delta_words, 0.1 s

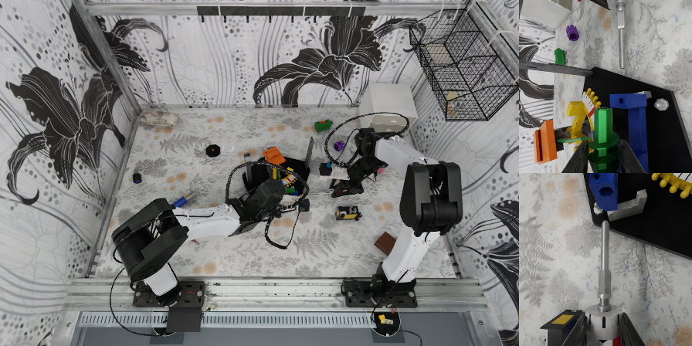R 240 826 428, -51 85 -16, -3 17 99, 29. L 69 800 414, 48 59 65, 1 74 -68, 25. Camera 903, -1 86 52, 100 1 0

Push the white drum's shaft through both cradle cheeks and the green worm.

R close 29 L left 2 down 4 away 1 tipaway 0 close 25
